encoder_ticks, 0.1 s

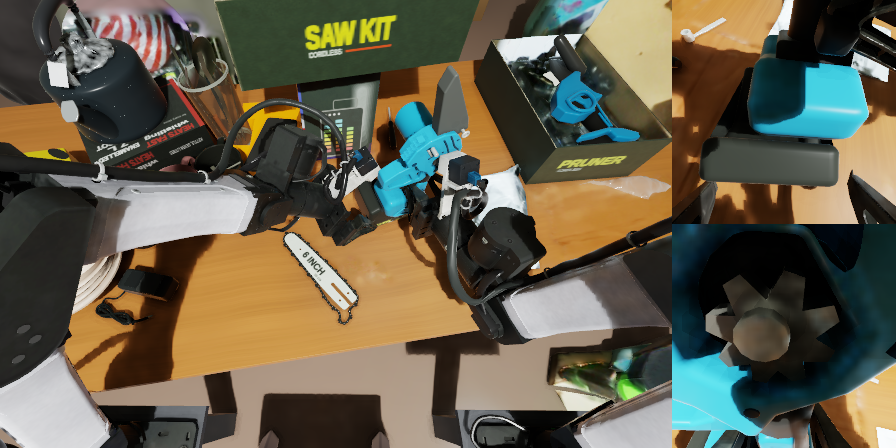R joints 23 104 22 78 2 1, 389 -136 131, 93 37 -7, 37 -93 -3, 39. L joints -34 116 67 4 28 20, 377 -40 65, 28 -73 -62, -92 -39 5, 91. Camera 62 -3 556, 49 1 -87, 1 -100 -1
2308,3236,2301,2931,2065,2064,39,1665,3363,2812,2088,2363,2281,91

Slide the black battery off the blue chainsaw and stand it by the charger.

2309,3229,2300,2924,2037,2075,0,1652,3412,2853,2108,2348,2267,92
